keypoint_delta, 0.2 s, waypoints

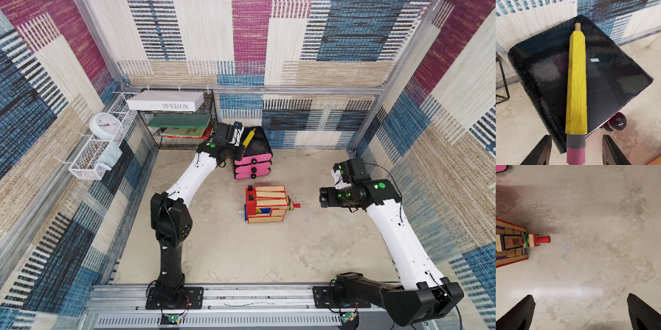R 319 679 386, 0 91 42, 100 0 1, 89. L -38 677 630, 32 67 67, 91 -2 -41, 45. Camera 911, 1 78 63, 100 -1 0

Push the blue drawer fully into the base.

R500500500495500500504500500 L494475487503500498495500501
